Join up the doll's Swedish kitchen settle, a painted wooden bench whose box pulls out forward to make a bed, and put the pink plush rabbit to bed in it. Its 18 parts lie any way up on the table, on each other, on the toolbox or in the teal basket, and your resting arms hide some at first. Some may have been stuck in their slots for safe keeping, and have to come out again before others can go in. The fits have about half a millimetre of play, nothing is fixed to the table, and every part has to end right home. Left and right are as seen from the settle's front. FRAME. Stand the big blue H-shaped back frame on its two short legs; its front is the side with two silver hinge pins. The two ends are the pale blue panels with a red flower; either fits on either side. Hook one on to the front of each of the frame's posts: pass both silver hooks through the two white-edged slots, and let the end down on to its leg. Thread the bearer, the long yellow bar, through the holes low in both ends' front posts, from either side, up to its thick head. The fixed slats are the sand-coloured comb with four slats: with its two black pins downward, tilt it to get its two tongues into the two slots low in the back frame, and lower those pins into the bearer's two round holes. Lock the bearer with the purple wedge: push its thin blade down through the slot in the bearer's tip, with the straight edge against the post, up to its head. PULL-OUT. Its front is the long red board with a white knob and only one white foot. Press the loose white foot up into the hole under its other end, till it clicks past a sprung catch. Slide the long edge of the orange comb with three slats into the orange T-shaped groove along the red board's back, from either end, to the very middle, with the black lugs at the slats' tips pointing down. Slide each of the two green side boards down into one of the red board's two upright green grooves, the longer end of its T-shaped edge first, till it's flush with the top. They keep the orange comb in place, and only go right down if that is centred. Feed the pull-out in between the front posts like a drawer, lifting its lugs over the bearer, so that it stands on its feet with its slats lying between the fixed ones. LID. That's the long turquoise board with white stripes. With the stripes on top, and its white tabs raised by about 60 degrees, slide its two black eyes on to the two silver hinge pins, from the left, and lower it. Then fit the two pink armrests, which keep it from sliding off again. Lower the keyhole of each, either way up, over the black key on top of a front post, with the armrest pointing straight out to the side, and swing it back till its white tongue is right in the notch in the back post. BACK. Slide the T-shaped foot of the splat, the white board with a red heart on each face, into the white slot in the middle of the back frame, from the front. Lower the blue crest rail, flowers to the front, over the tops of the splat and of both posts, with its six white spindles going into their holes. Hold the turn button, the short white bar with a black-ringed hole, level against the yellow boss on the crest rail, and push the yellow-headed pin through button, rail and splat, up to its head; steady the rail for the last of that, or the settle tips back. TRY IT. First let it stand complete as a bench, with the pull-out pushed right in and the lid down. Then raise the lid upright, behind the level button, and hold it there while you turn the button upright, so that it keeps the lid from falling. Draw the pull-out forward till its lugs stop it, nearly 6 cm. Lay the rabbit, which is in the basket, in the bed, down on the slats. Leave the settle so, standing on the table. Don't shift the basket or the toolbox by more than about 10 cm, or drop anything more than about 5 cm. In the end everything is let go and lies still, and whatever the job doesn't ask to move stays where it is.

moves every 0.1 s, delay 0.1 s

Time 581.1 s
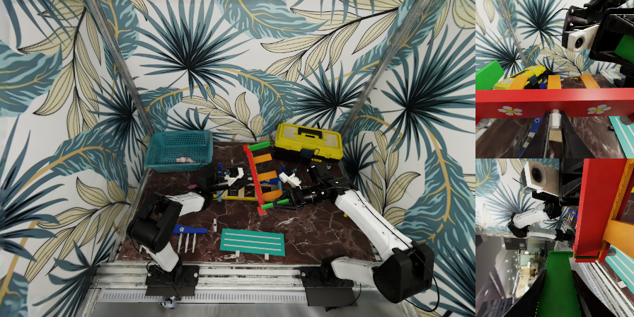C550 R538655330405528484524594524037 L519668365598502518517519403017

hold
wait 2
R501501501
R502503502
R502505502
R501506501
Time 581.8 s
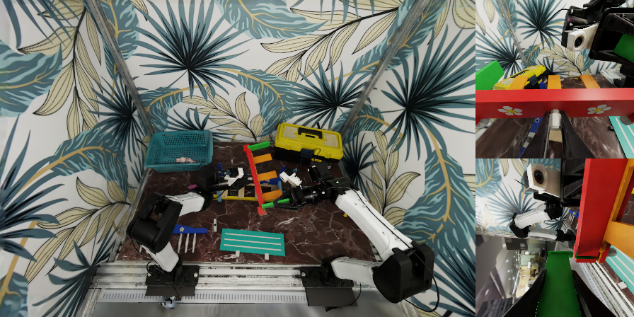C550 R539655331405527484523594525037 L519668365598502518517519403017

R500507500
R500507500
R501510501
R502513502
R502515501
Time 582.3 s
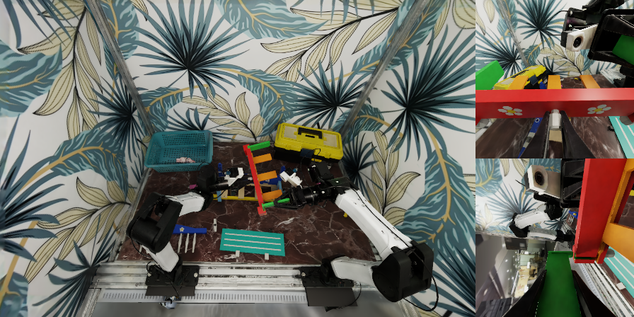C550 R539655332405527485522594526037 L519668365598502518517519403017

R501513499
R501512498
R501511498
R501511498
R501511498497500499490
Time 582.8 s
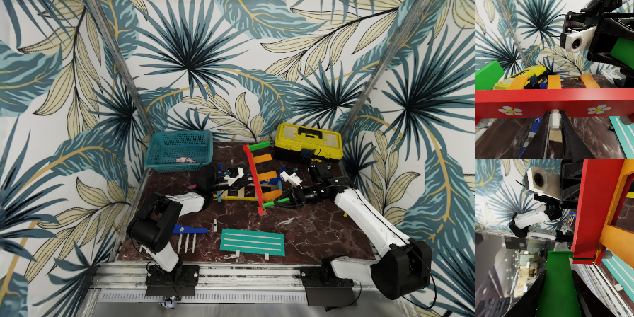C550 R539656332405526485521594527037 L519668365598502518517519403017

R501511498497500499490
R501511499497500498490
R500509500498501497490
R500508501499501497490
R501507500499501497490
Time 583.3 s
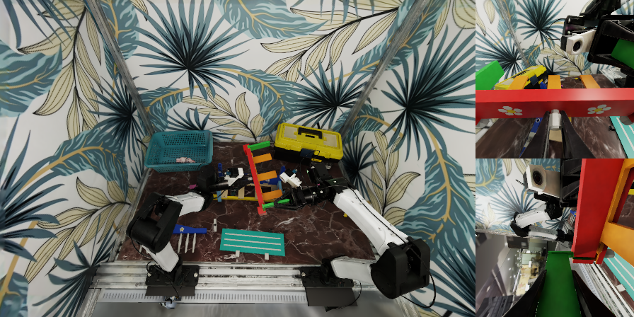C550 R539657331404524483519595526037 L519668365598502518517521404017

R501506501499501496490
R501506501499501496490
R501505501499501497490
R500505501
R500504501
R500504501
R501504501
R501504501
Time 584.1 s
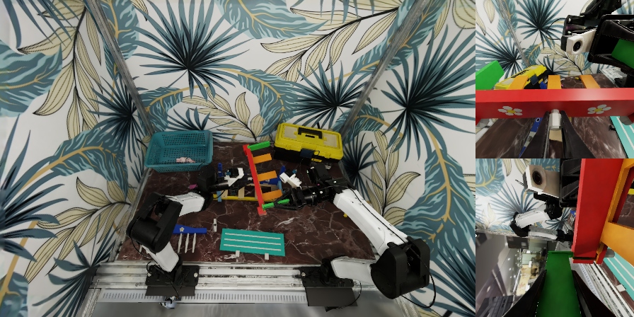C550 R539657332404524483519595525037 L519669365598502518518520404017

R501504501
R500503500
R500503500 L501498500
R500505501500501496490 L500495500499500498490
R500506501500502493490 L499492501
R500506502500502493490 L499492501
R501506502500502493490 L499492501
R501506501500502494490 L500491501
R501507501500501494490 L500491501
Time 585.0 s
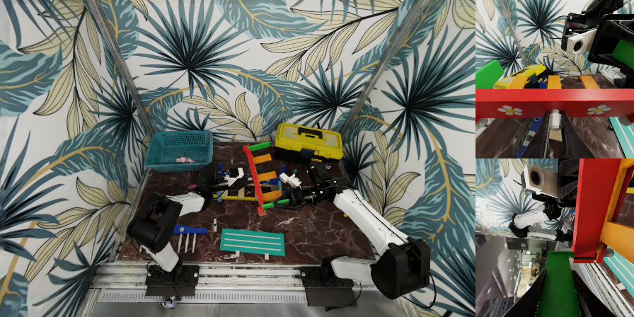C550 R539657332405525484521595524037 L519669365598503519518519403017

R501507500501501495490 L499491502500500498490
R502507500501501495490 L499491502
R502507500500501495490 L499491503
R502507499500501495490 L499491503501499498490
R502507499500501495490 L499490504
R502508498500501495490 L498490504
R502508498500501495490 L498490504501498498490
R502508498500501495490 L498490505501498498490
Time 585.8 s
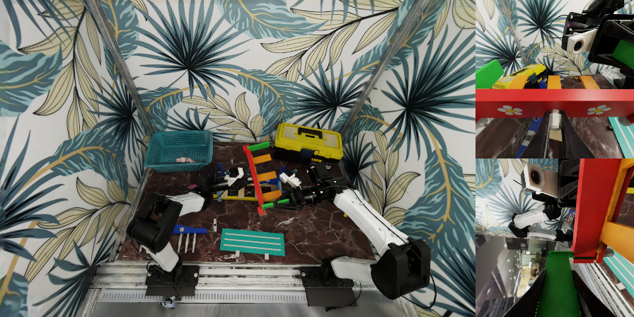C550 R539657332405526484521595524037 L519669365598503519518517403017

R502508498499501495490 L498490505502498498490
R502509497499501495490 L498490506502498498490
R502509497499501495490 L497490506502497498490
R502509497499501495490 L498490506502497498490
R502509497498501495490 L498490506502498498490
R502509497498501495490 L498490506503498498490
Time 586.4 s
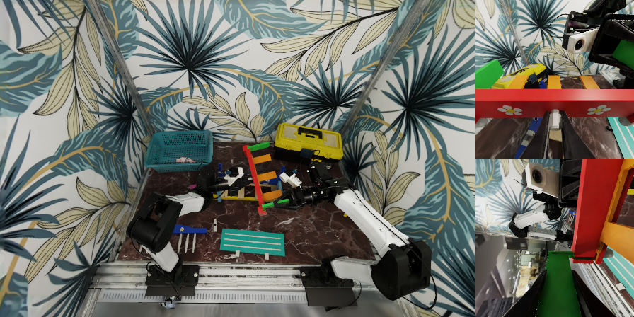C550 R539657332405526484521595525037 L519669365598503519518516403017

R502510497498501495490 L498490505503498498490
R502509497498501494490 L498490505503498498490
R502510497498501494490 L498491505503498498490
R502510497497501494490 L499491504503499498490
R502510496497501494490 L499492503
R502510496497501494490 L500494503
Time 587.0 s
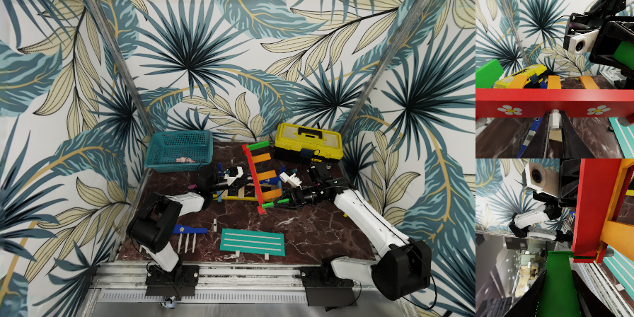C550 R539657332405526485522594525037 L519668366598501519519517403017

R502507496497501496490 L500498501
R500501493497499500490 L500505502
R500500493497499501490 L500506502500498502490
R500500493497499501490 L499506502500498502490
R501502494497499501490 L501507500500499503490
R501505495497499502490 L502509498500500503490
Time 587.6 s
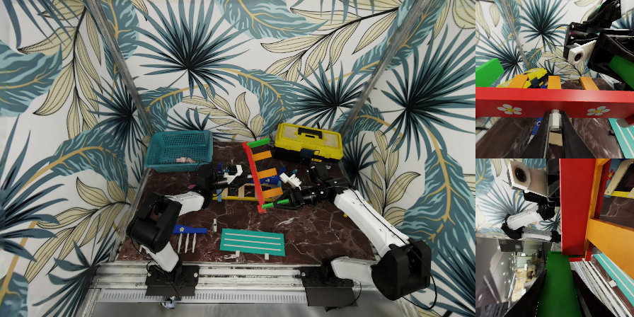C550 R540659332406531486527593525037 L519665366598499518518518403017

R502507496498499502490 L503510496500500503490
R502508498498499503490 L504511495500501503490
R502507498497500502490 L504511495500501503490
R502508498497500503490 L503510495
R502509499497500503490 L503509495
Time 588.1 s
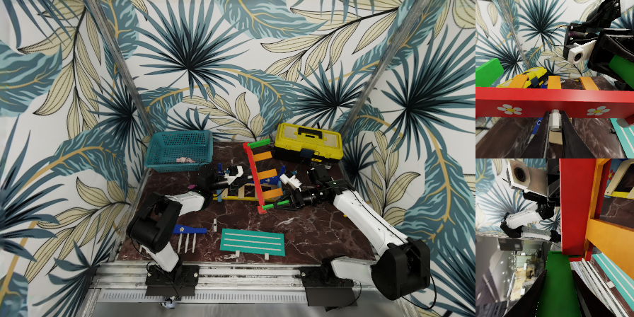C550 R540661332406530486526593527037 L519666366598500518518520404017

R502510499498499503490 L503508495
R501511499498499503490 L503506495
R501509499498499502490 L502505495
R501510500498500502490 L502504495
R502512501 L501504496
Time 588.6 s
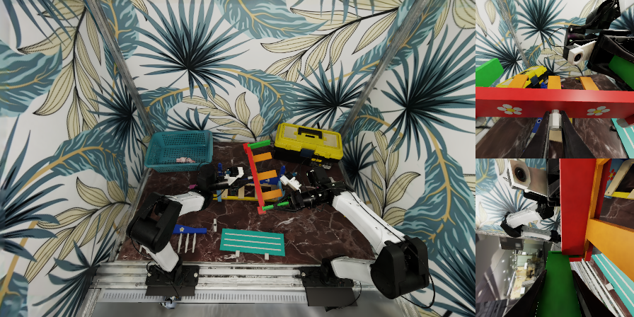C550 R540663332405528486523593528037 L519668365598502518518521404017

R502514501498500502490 L501503497
R502514502499500502490 L501501497
R502512502 L501499498
R502513503 L501499498
R502513503500500501490 L501498498
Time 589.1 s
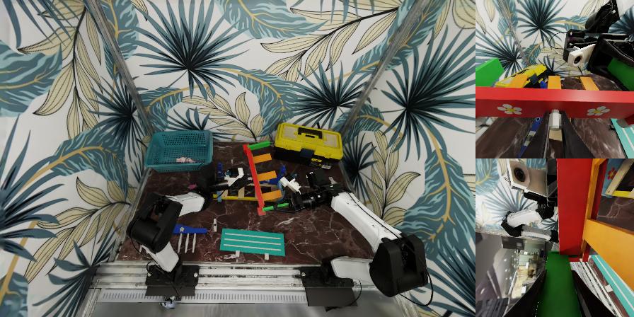C550 R541666332404525486520594528037 L519669365598503519518520404017

R502515504 L501498498
R503516504501500501490 L501498498
R502514503 L501498498
R502512503 L501498499
R502511503 L501498498
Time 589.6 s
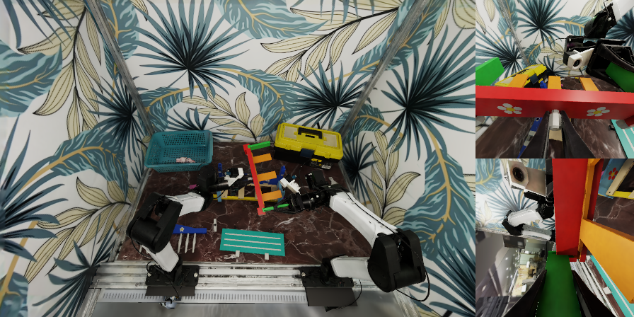C550 R541668333404522485517594529037 L519669365598503519518520404017

R502510503 L501498499
R500500500500500500490 L500500500500500500490
hold
hold
hold
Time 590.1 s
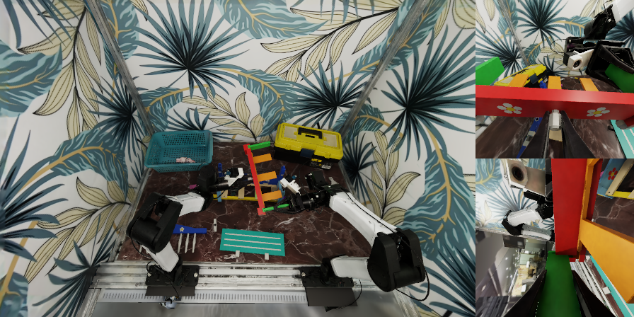C550 R541668333404522485517594529037 L519669365598503519518519403017

hold
hold
R500497501 L499501501
R499494500501499504490 L499503502
R499494500501499504490 L499503502
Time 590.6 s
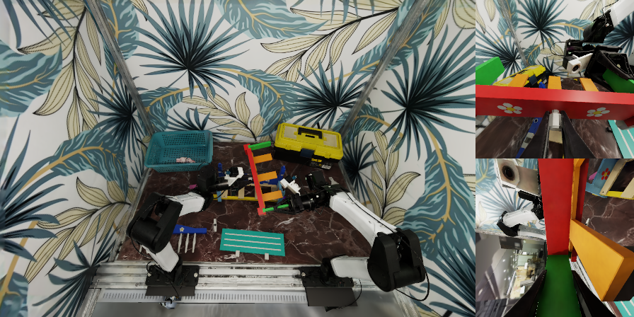C550 R542670333404526486521594528037 L519668365598502518517517403017

R500495501499500502490 L499501501502499501490
R500497501498501499490 L500500500501500500490
R499495499496501499490
R498493498495501499490
R498492499494502499490
R498490498493502499490
R498491499494502499490
R498492499494501499490
R498493499495501499490 L500500500503500501490
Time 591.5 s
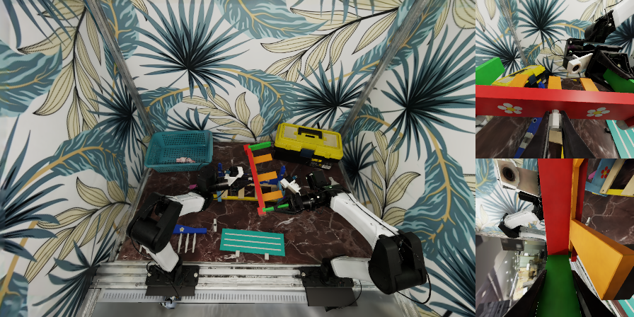C550 R541669333404526487522594525037 L519668364598502518517515403017

R498493499495501499490 L500500500503500501490
R498493500495501499490 L500500500503500501490
R498493500496501499490
R499494500497501499490
R499496500
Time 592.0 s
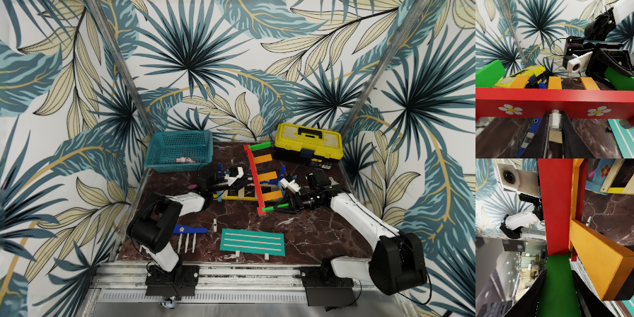C550 R541668333404525486522595522037 L519668365598502518517517403017

R500497500
hold
hold
hold
hold
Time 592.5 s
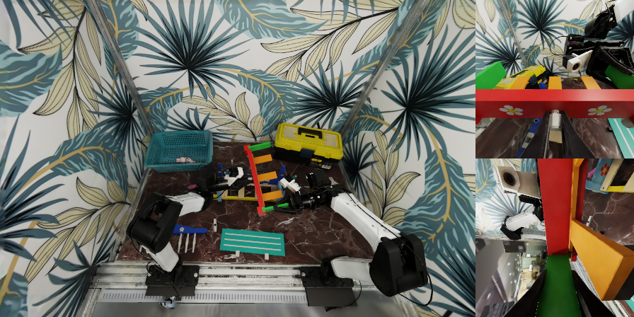C550 R541667333404526486523595521037 L519668365598501518517518403017

R501499501 L498501503500498500490
R502500502501501501490 L496502505
R502500502 L494503507500497501490
R502500502 L494503507500497501490
L496503506
L496503505
L496503505
R500501501 L498502503500498500490
R500501500 L500501501501499500490
R500502500 L501501498501501500490
R500502500 L501501498
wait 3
